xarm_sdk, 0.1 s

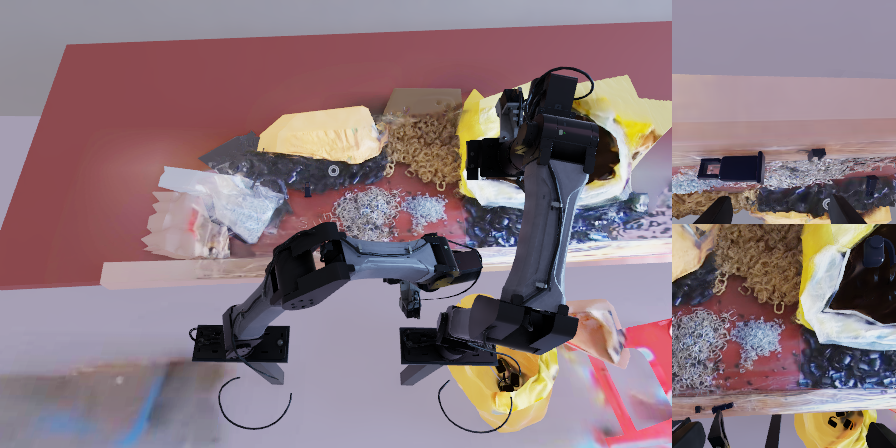R 276 -274 306, 48 -1 -88, 0 -100 1, 92. L 184 -118 55, 52 19 -83, -21 97 10, 57. Camera -179 13 939, 46 1 -89, 1 -100 0
right.set_servo_cartesian([276.0, -274.0, 305.7, 179.1, -28.9, 0.7])
right.set_gripper_position(850)
left.set_servo_cartesian([184.2, -117.9, 54.7, 173.4, 33.3, -171.5])
left.set_gripper_position(531)

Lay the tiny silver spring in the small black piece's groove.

right.set_servo_cartesian([275.9, -274.0, 305.8, 179.2, -28.9, 0.6])
left.set_servo_cartesian([192.0, -113.8, 80.7, 177.6, 34.8, -171.6])
left.set_gripper_position(538)
